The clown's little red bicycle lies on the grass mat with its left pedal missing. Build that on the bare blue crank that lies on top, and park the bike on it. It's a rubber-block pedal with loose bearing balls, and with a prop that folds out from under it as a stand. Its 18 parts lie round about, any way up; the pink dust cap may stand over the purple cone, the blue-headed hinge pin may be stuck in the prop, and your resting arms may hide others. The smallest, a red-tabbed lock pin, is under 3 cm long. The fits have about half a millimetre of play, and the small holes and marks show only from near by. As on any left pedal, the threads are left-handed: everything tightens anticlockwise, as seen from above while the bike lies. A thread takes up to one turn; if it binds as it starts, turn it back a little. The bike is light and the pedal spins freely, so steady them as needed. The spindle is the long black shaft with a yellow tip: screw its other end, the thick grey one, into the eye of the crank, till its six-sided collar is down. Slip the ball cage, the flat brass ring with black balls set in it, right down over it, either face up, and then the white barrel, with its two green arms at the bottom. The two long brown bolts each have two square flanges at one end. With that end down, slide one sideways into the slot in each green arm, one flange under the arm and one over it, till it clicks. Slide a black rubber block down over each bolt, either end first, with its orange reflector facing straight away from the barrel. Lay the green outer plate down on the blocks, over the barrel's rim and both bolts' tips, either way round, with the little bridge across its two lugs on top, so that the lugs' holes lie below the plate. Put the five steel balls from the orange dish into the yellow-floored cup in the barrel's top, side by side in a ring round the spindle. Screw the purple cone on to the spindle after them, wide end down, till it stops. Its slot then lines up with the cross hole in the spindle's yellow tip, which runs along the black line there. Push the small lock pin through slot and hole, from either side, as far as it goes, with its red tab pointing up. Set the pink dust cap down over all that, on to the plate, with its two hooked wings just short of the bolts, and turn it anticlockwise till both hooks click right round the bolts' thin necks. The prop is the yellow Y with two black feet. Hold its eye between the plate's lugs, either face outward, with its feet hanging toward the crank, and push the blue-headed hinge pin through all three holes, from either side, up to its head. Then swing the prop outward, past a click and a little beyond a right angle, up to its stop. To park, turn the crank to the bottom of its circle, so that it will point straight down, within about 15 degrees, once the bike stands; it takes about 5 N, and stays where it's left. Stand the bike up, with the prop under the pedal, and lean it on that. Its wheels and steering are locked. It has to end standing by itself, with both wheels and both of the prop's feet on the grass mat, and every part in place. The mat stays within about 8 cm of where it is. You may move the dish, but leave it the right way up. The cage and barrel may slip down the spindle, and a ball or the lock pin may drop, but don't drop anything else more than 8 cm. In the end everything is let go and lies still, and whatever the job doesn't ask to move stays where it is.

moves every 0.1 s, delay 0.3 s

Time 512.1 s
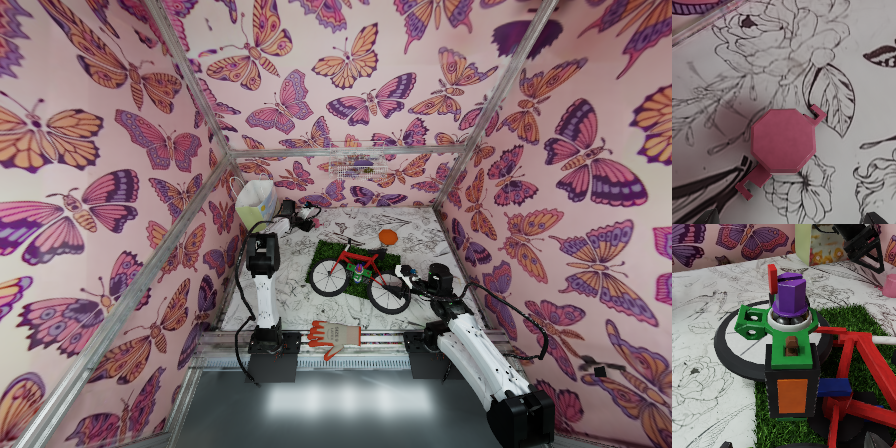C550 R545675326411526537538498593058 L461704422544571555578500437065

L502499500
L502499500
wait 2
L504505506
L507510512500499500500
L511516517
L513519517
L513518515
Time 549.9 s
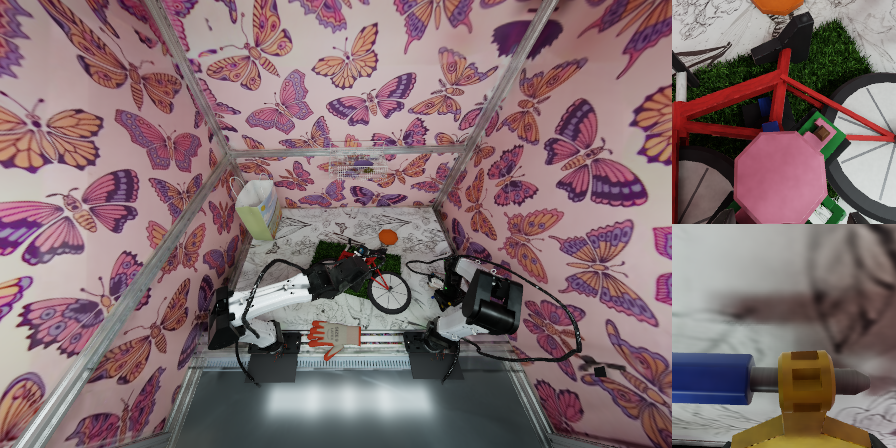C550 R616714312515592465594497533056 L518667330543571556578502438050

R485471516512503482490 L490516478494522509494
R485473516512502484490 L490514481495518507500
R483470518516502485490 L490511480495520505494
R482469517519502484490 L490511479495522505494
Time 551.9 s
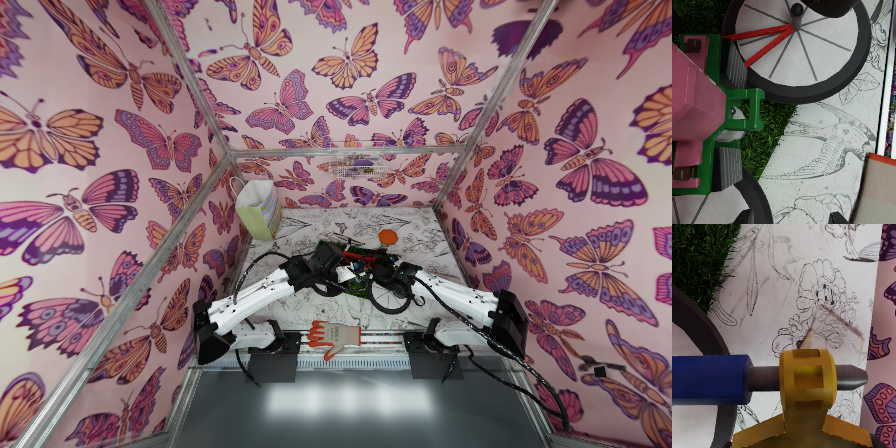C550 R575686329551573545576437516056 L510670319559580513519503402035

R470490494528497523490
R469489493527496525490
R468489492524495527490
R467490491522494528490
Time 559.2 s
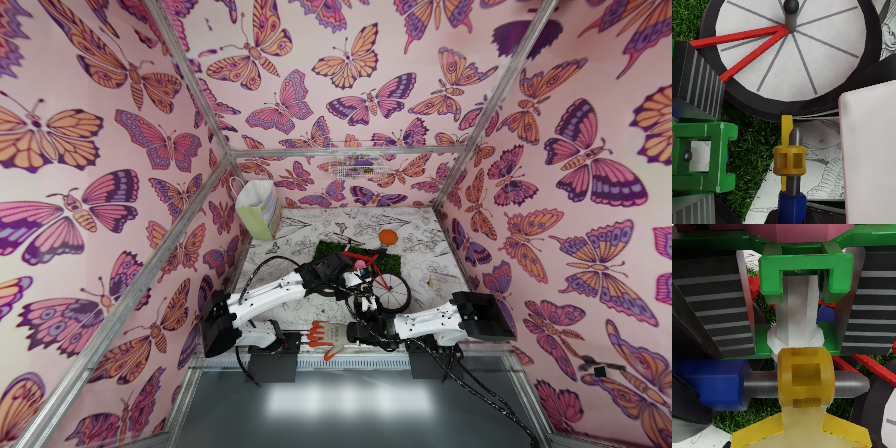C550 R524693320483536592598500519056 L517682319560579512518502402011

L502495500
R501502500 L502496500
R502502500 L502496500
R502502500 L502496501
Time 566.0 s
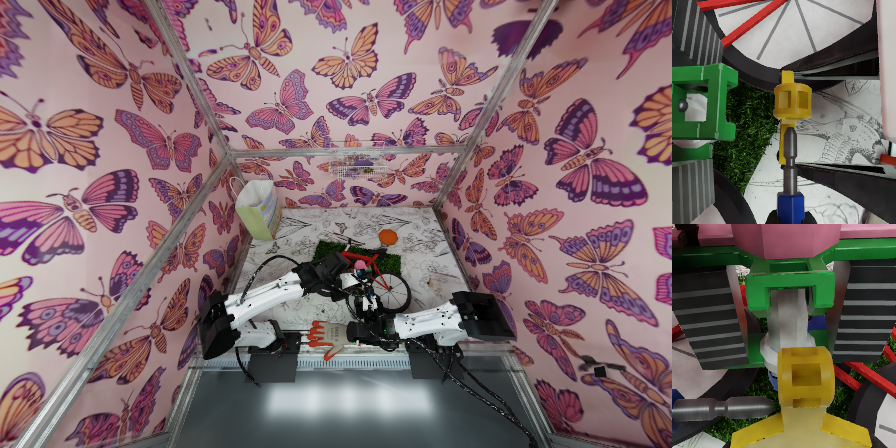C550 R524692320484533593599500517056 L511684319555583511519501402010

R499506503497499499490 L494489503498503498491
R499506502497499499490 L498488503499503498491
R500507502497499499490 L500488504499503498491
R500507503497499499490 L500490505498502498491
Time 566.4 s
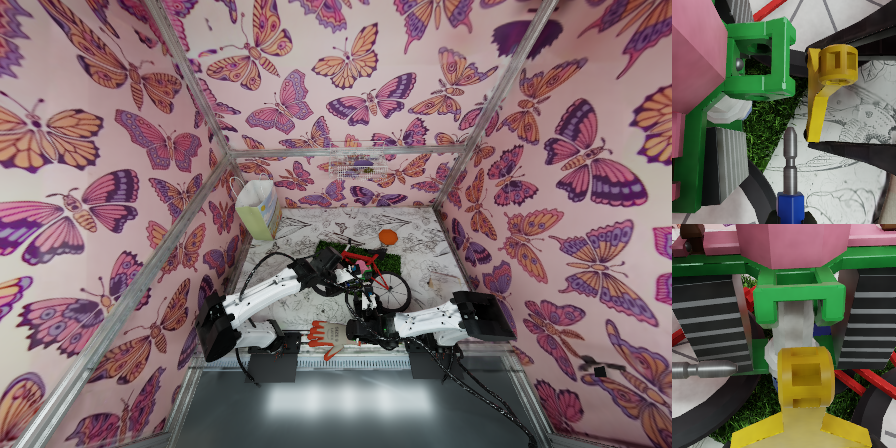C550 R523692321484534593599500517056 L507684323555583510519500402010

R500506503497499499490 L499491505498501498491
R500506502497499499490 L499492503498501498491
R500507501497499499490 L500492500498501498491
R500507502497499499490 L501493498498501499491
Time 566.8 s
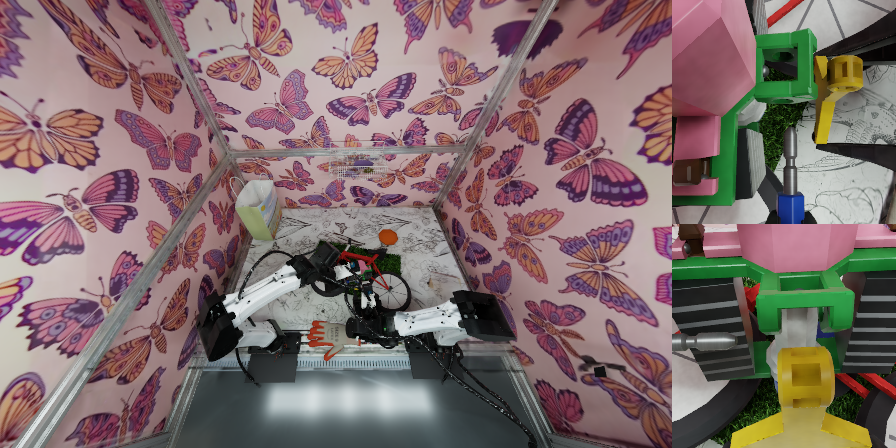C550 R523692322484535592599501517056 L507682325555583510518501402010

R500507502 L501493498498501499491
R501506501 L501493498
R501506500 L500494498
R501506500 L500495498
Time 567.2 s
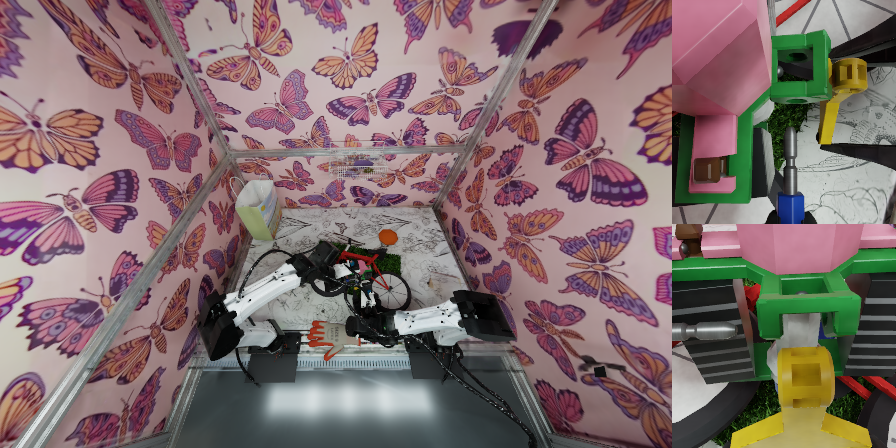C550 R523692323484536592599501517056 L507682326556582510518500402010

R501506500 L500497498
R501505500 L500498498
R502505500
R502504500
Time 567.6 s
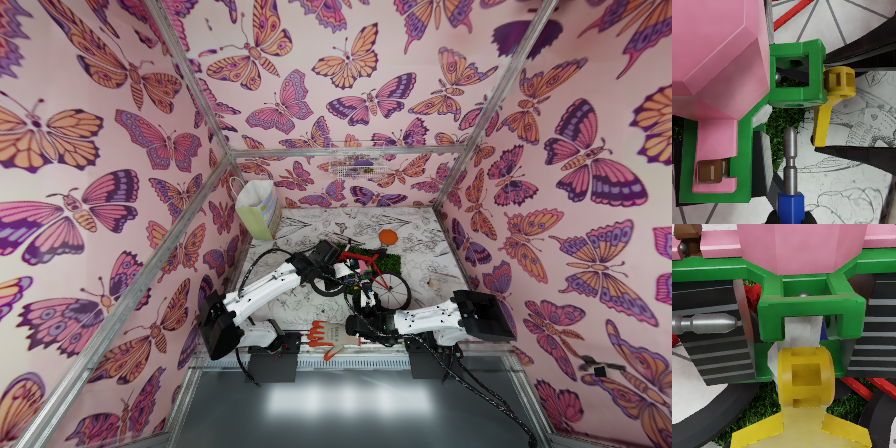C550 R523692323483536592598501518056 L507681326556582509517499401010

R503504500
R503503500
R502502500
hold
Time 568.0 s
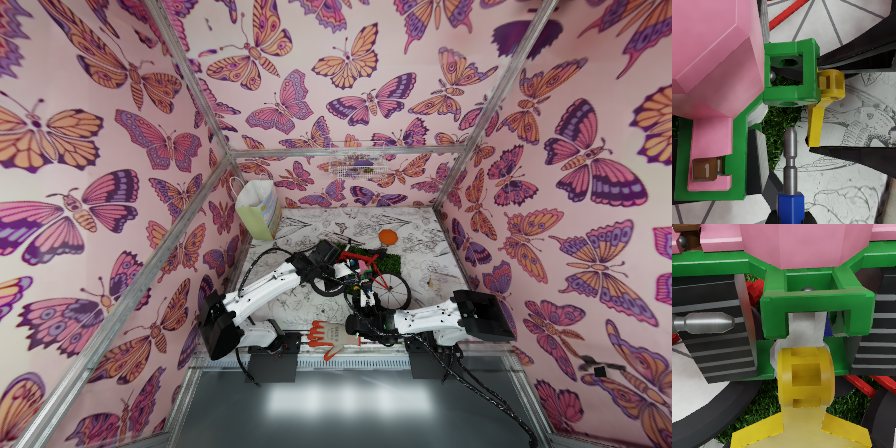C550 R522693323483537591598501518056 L507681326556582508517498401010

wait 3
R500500500501500501490
R500500501
R501500501502500500490
hold
hold
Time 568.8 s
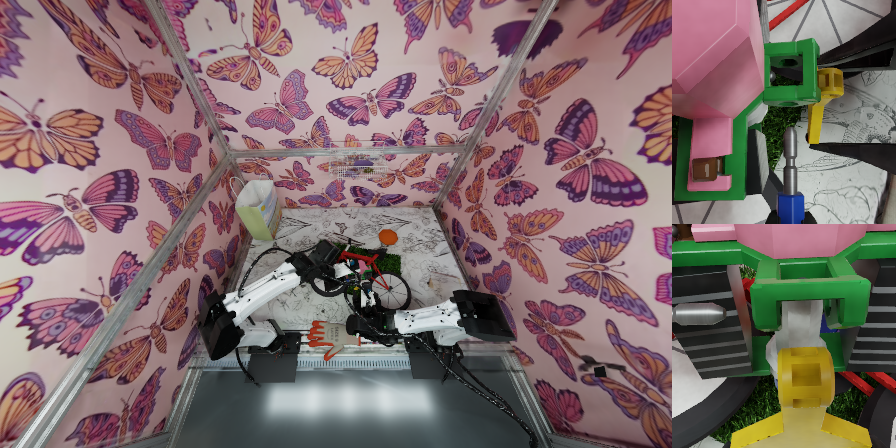C550 R523694323483538591598501518056 L507681326556582508517498401010

hold
hold
hold
hold
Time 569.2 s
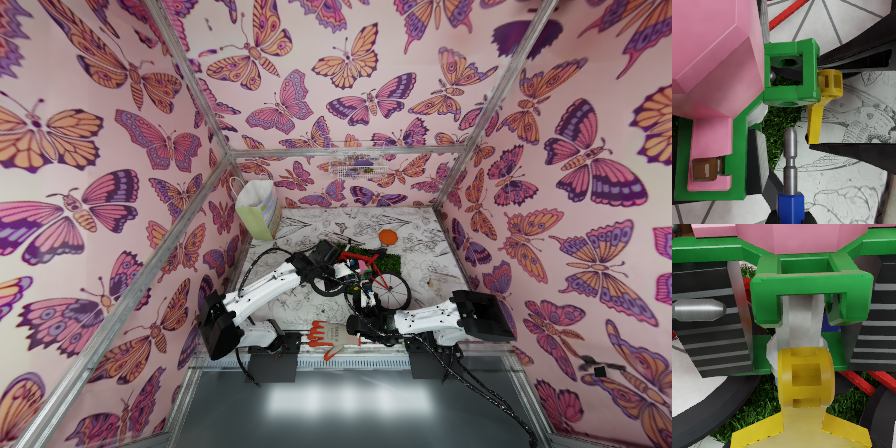C550 R523694323482537591598501519056 L507681326556582508517498401010

hold
hold
hold
R499500501
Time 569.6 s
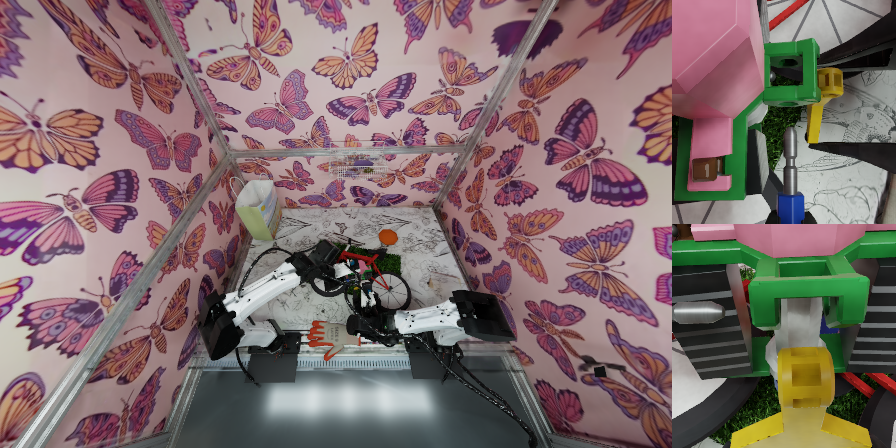C550 R523694323483537591598501518056 L507681326556582508517498401010

R497500502
R497499505
R497498508
R498498509
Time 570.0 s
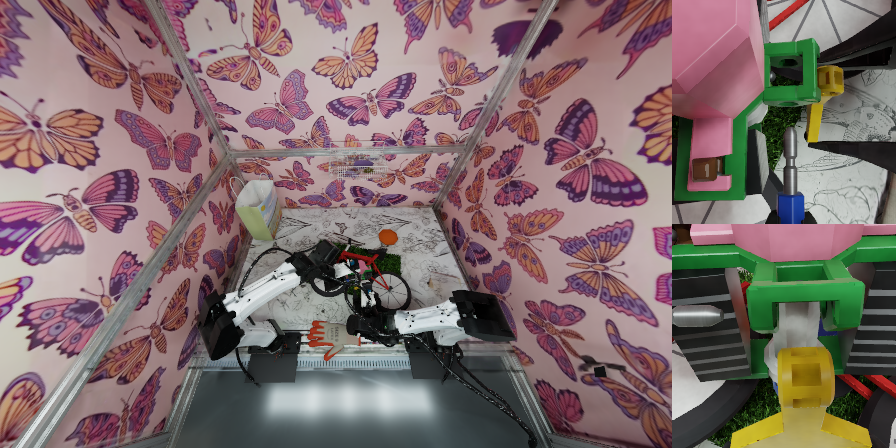C550 R523693323483536592598500518056 L507681326556582508517498401010

R497498508
R497498507
R496498507
R496499505
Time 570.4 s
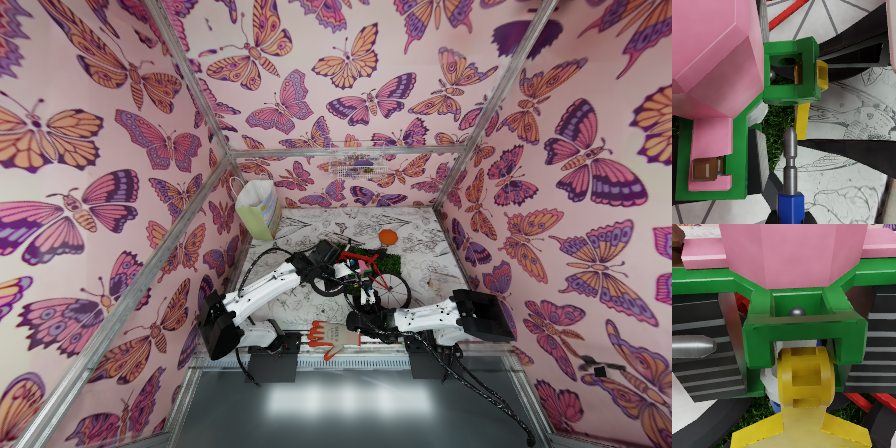C550 R523692326484535592599500517056 L507681326556582508517498401010

R496499503498499502490
R496499502498499503490
R496499501498499503490
R496500501498499503490
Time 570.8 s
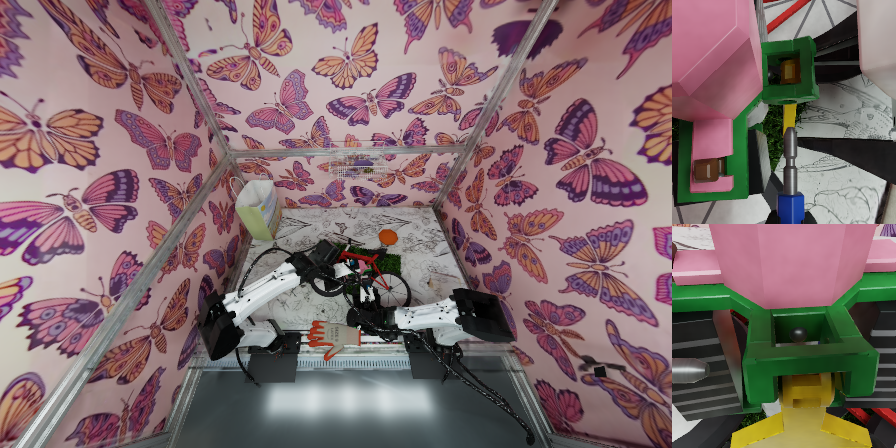C550 R523692327485535593599498517056 L507681326557582508517499401010

R497500500498499502490
R497500500498499502490
R497500500
R497500499
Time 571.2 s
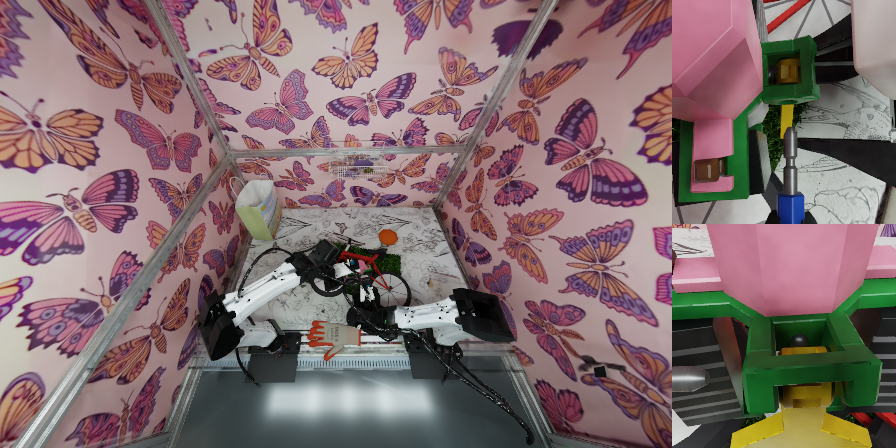C550 R523692328485534593599499517056 L507681326557582508517499401010

R498500499
hold
hold
hold
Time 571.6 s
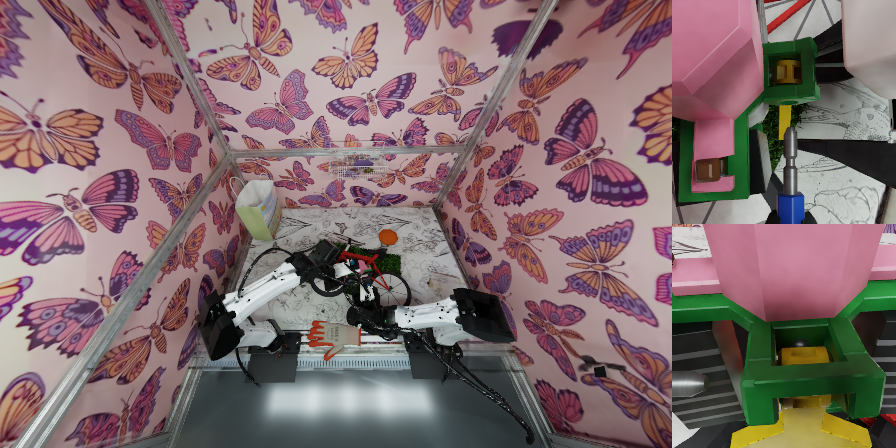C550 R523692328484535592599500517056 L507680326557582508517499401010

L501500501
L503500502501498500491
R499499499 L505500501502497501491
L506500501502497501491
R499498499 L505500500
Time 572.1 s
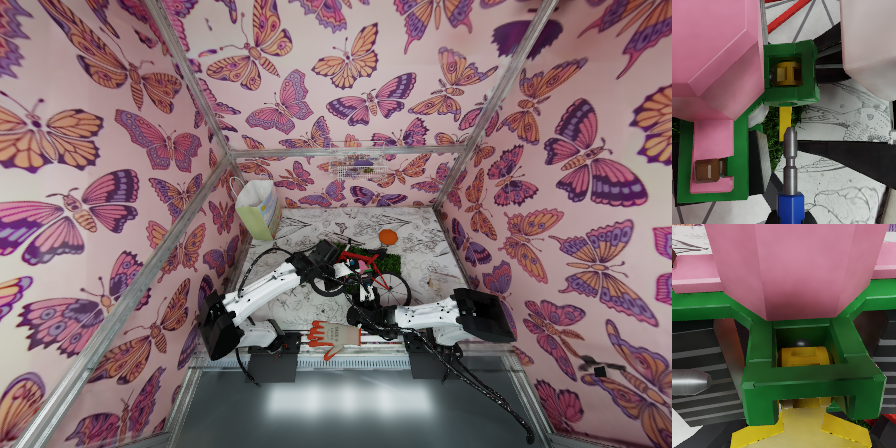C550 R523692328484536592598500518056 L507680326557582508517499401010

R499498499 L504500501
L503501502
L502501501
L501502501
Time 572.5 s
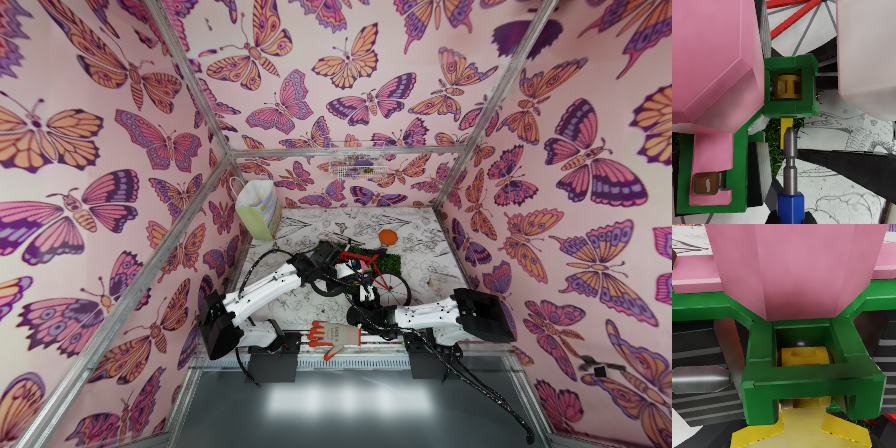C550 R523692328484536592598500518056 L508680326556582511519501402010

L501502501
L501503500
L501503500
L501503500
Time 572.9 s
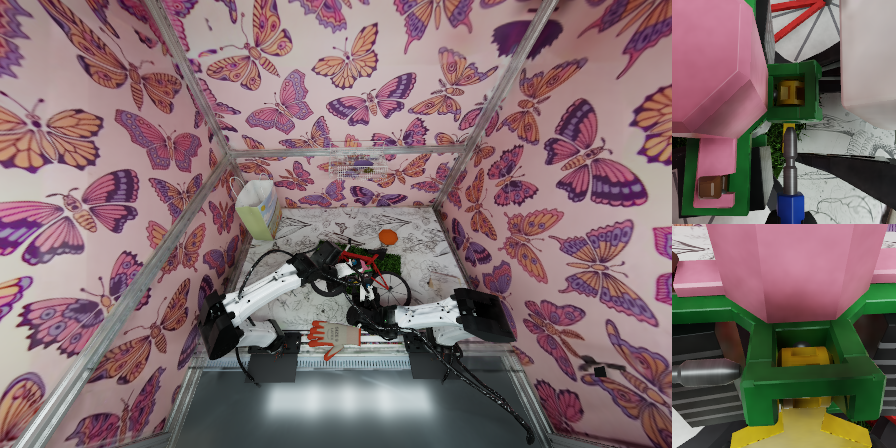C550 R523692328484536592598500517056 L509680326556582512520501402010

L500503500
L500503500
L500503500
L500502500
L500502500
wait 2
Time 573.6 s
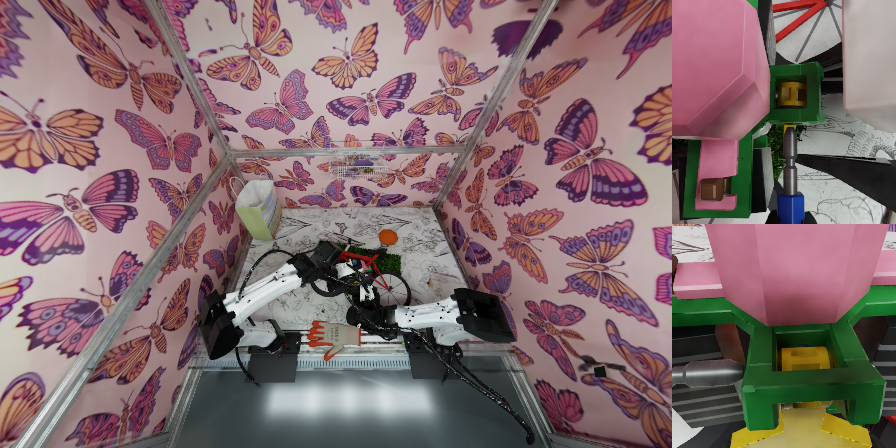C550 R523692328484536592599500517056 L509680326556582512520501402010

hold
hold
hold
L499500500499500499491
hold
L499500500498500499491
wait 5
